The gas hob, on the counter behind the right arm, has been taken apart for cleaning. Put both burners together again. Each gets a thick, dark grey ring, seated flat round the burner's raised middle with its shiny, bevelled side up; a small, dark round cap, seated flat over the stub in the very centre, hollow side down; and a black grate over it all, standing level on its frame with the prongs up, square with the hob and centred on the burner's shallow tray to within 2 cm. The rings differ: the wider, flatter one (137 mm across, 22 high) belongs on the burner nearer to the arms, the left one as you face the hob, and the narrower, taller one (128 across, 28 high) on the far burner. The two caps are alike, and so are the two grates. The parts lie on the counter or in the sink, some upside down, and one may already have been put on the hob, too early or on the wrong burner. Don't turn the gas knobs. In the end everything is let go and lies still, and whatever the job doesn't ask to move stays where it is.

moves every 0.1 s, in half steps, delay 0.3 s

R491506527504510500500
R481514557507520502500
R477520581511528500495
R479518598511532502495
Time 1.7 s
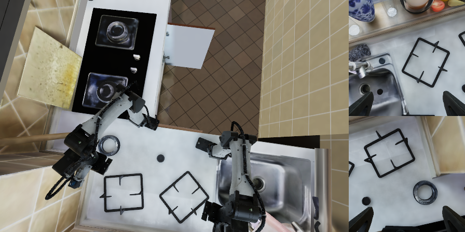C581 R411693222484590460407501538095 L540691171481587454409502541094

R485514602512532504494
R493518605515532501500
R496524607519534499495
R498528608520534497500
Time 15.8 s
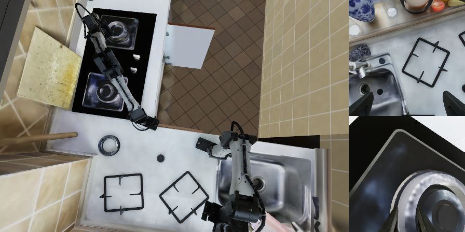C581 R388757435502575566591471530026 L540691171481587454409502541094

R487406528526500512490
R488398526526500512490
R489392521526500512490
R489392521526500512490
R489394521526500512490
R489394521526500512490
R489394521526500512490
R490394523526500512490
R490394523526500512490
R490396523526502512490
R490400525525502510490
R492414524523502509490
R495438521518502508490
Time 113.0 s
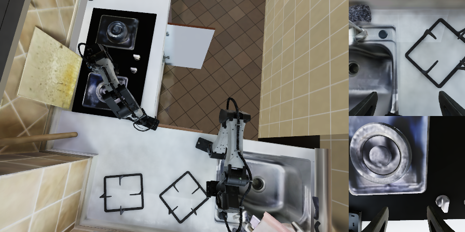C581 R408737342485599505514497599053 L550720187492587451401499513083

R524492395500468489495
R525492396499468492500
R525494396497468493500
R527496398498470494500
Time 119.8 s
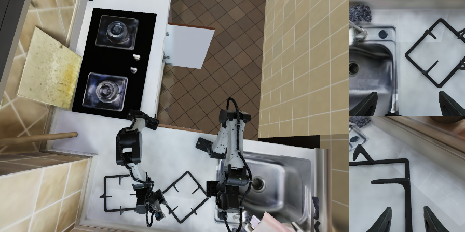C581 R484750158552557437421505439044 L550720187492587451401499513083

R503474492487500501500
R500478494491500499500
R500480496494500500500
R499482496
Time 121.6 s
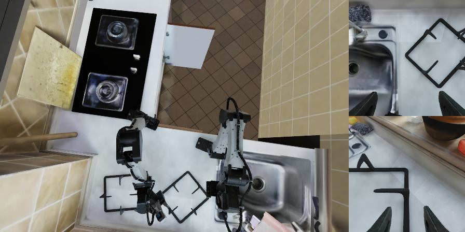C581 R486746156553550432422498438044 L550720187492587451401499513083

R511570489
R517554483
R520542475
R521530466
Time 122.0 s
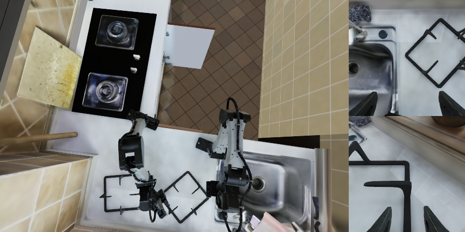C581 R487755156553551433422498437044 L550720187492587451401499513083

R516520468
R511522472
R511528479506504498500
R511532479507504497500
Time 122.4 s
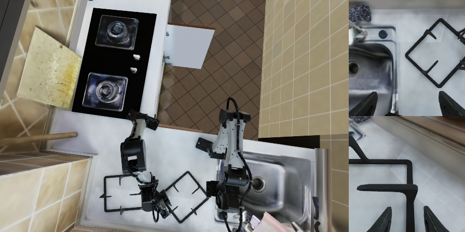C581 R490758154553551433423497437044 L550720187492587451401499513083

R509534484507504497500
R508536486509504496500
R507536485510504498500
R510534481510502498500
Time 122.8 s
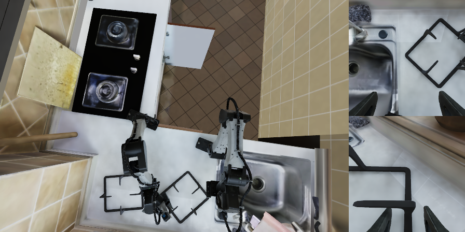C581 R492756151553550432423496437044 L550720187492587451401499513083

R510536486510502498500
R508534488510502498500
R505532492509502496500
R503532492509502496500
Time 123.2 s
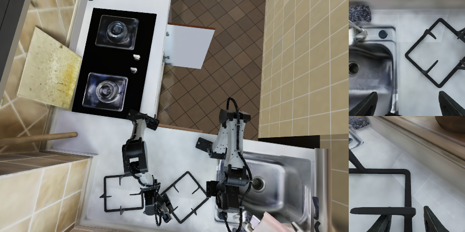C581 R493757149553550432422496437044 L550720187492587451401499513083

R504532494507502497500
R503532492507502497500
R503528497507502497500
R502520499506502498500
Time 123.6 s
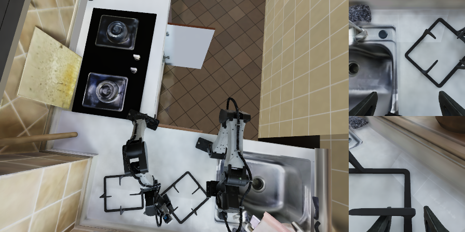C581 R493757149553550432422496437044 L550720187492587451401499513083

R501510502
hold
hold
hold
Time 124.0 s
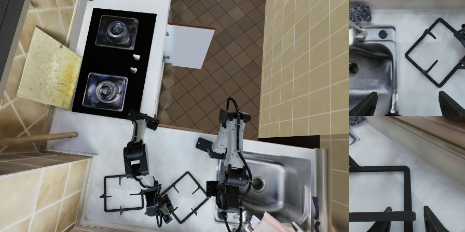C581 R494761148553552433422499438044 L550720187492587451401499513083

R499500498500500500460
R500500500500500500460
R500500500500500500479
R500500500500500500487
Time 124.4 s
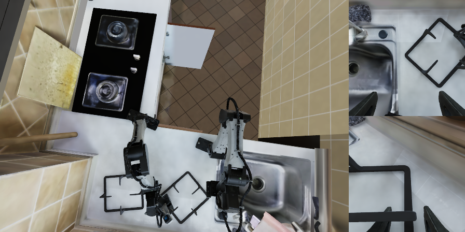C581 R494761148553552433421500438044 L550720187492587451401499513083

R500500500502500499487
R500500500502500499487
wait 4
R500468500
R501438502
R499408503
R499378503
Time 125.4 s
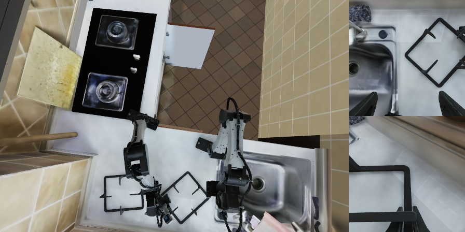C581 R494761148552552433422499438014 L550720187492587451401499513083

R500350504
R504358499493500492490
R511334494485496489490
R516338485477494485490
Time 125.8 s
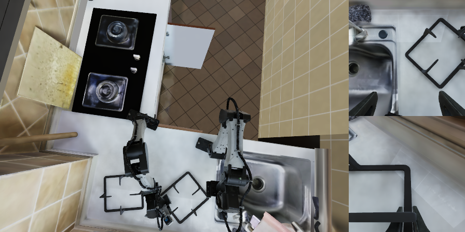C581 R493760148549559436421499439014 L550720187492587451401499513083

R519342482474494482490
R522346479469494480490
R522346474467492480490
R522346474464492479490
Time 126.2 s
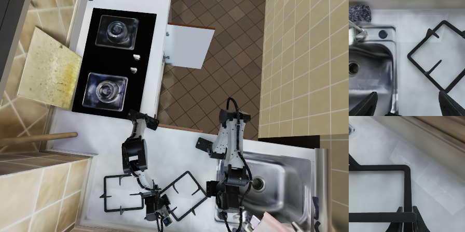C581 R491758151545566440420501440014 L550720187492587451401499513083

R522346474466492479490
R522350474465494481490
R525362476467492480490
R523386481474492482490
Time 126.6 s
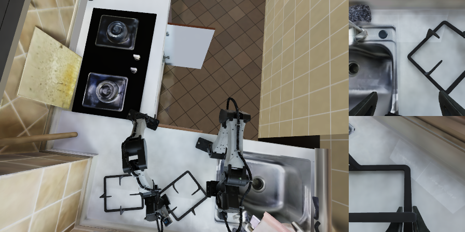C581 R491757151545566441420501440014 L550720187492587451401499513083

R518418487479494484490
R514454492488496490490
R505486496494498496490
R499504498
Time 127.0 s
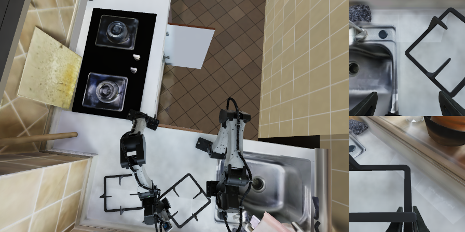C581 R493742148550557435421500439014 L550720187492587451401499513083

R496510500
R497510499
R496510500
R474500516503506501490
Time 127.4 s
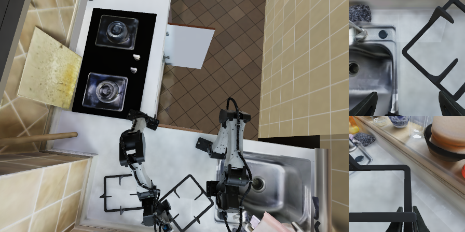C581 R495737148554552434422500437014 L550720187492587451401499513083

R451492534505512502490
R433486553507516502490
R418482565509520501490
R416484566511522500490
R420500571515522501490
R422518577520522501490
R424534582524522502490
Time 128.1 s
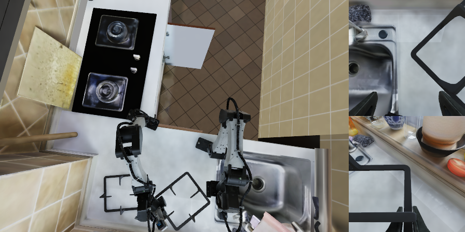C581 R486731154550551430419500441014 L550720187492587451401499513083

R423544585527522503490
R423546585527524503490
R423544585526524501490
R423546585526524501490
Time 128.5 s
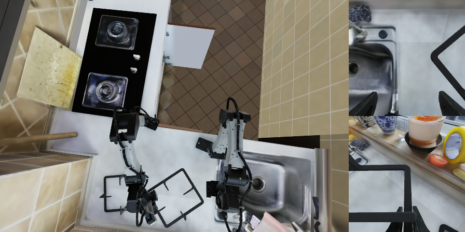C581 R475725163545549425414500449014 L550720187492587451401499513083

R423548585526526501490
R426554586527526498490
R428558587527526498490
R428562587529526498490
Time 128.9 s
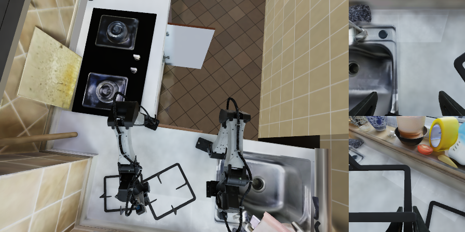C581 R464723173537551422410501457014 L550720187492587451401499513083

R431562588529526498490
R431562588528528496490
R433564590528528496490
R435564589528526496490
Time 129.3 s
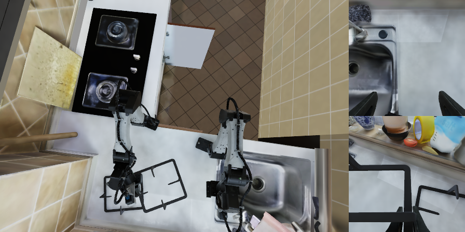C581 R452722183528551419405502469014 L550720187492587451401499513083

R438566590529528493490
R442566590529526493490
R447568591527526492490
R449568592527526492490
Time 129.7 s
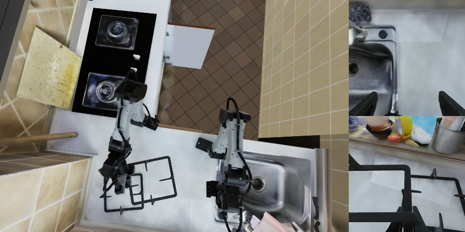C581 R440720194515552416401502484014 L550720187492587451401499513083

R454568592528524489490
R458568591528524489490
R462568591527524487490
R467568594525524486490
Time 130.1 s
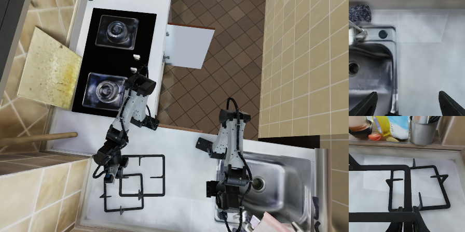C581 R428719205499552415400502502014 L550720187492587451401499513083

R469570593526524484490
R474570594525526482490
R479570591524526480490
R486572587522524479490
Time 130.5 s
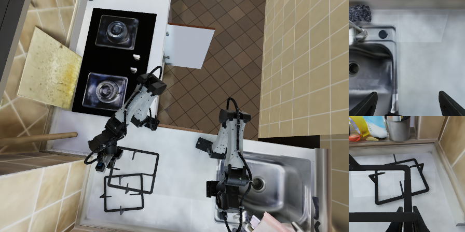C581 R417718218482552416402500521014 L550720187492587451401499513083

R490572585521526477490
R492574586520528473490
R493572588519530471490
R495572588516532470490
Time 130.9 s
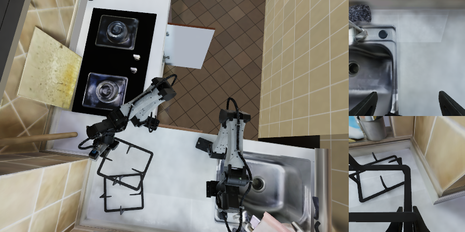C581 R408717231464552422409497540014 L550720187492587451401499513083

R499570586514532469490
R502566585512532470490
R503564582509532469490
R506562579505532468490
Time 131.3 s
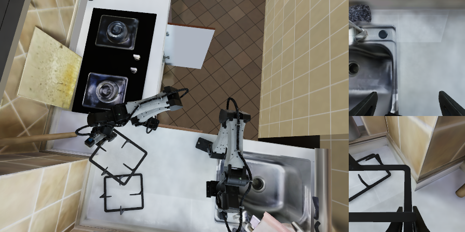C581 R401717246446552434421495561014 L550720187492587451401499513083

R508558576503532469490
R509552576499532470490
R513548572495530470490
R514544570493530471490
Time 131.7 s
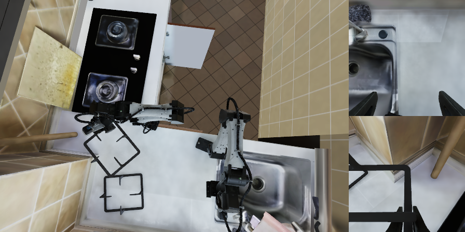C581 R396718263431554452439493579014 L550720187492587451401499513083

R515540567490530474490
R515534563488528475490
R515534563484528474490
R515534563482528475490
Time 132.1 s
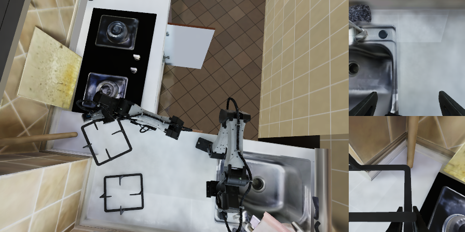C581 R393719280421555473462490592014 L550720187492587451401499513083

R517536562480526476490
R519536561481526477490
R520534563480526482490
R518530564481526484490
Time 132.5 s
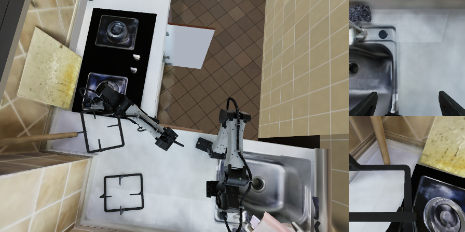C581 R393718295417556493484489598014 L550720187492587451401499513083

R516528560480522486490
R515526563481522488490
R517528566481524490490
R517528566481524490490
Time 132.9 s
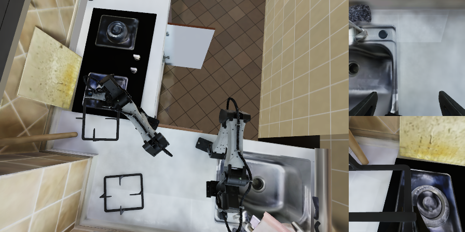C581 R396719310419558510505490599014 L550720187492587451401499513083

R518530570481524490490
R520530574481528490490
R523532577482530492490
R524536581480532493490
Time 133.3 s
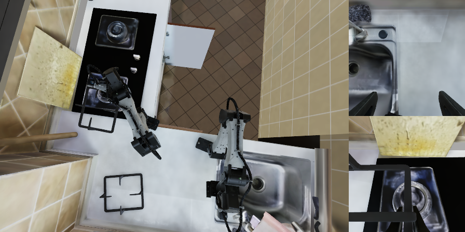C581 R398720323422559523521491597014 L550720187492587451401499513083

R526538584477534491490
R526536586479536491490
R527536588480536493490
R528536590483538494490
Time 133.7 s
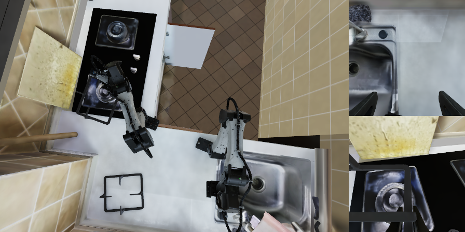C581 R401719337426558534536490593014 L550720187492587451401499513083

R529536594481538496490
R530536596483540496490
R529534598486540497490
R530532600486540497490
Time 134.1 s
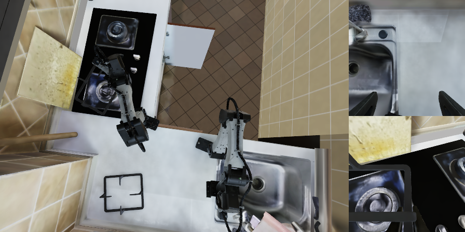C581 R404720351433558545551492586014 L550720187492587451401499513083

R530530602489540498490
R532528606489542498490
R532528606491544499490
R532526608493544498490
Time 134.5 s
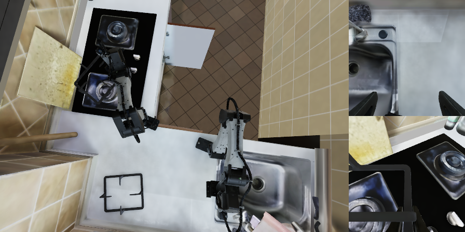C581 R407721364441559555565494576014 L550720187492587451401499513083

R533526609494546500490
R536524612496546500490
R539522614498548501490
R542518615500548500490
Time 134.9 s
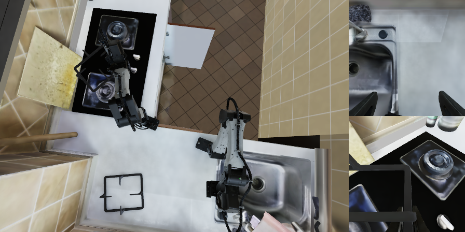C581 R410722377449559563575496566014 L550720187492587451401499513083

R542516617502548499490
R545516618502550499490
R547514619504550499490
R550514616506552498490
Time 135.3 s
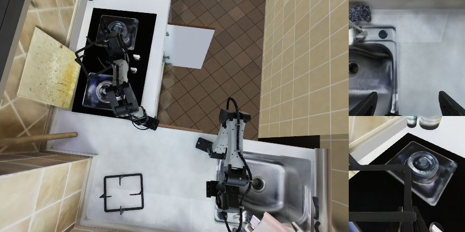C581 R413724391460559570586499551014 L550720187492587451401499513083

R552516615507552495490
R557516615507554495490
R557514611509554496490
R558516608509554496490
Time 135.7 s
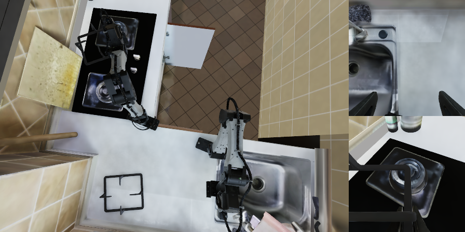C581 R416725407474559576595500533014 L550720187492587451401499513083

R561518603511554494490
R564526602511556494490
R567534597512556491490
R559530570510546492490
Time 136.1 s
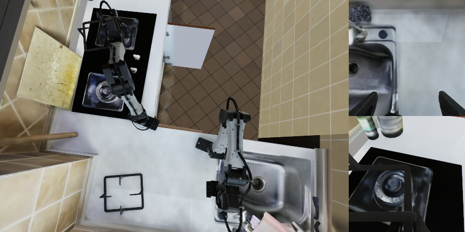C581 R420727421488558580599500515014 L550720187492587451401499513083

R553540548510538492490
R546544536510530492490
R540542536512526491490
R536532533512524493490
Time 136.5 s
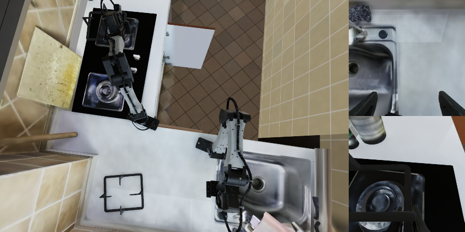C581 R424732431502558581600500498014 L550720187492587451401499513083

R537530529512522491490
R535528525514520491490
R535528523514518492490
R534532521512518491490
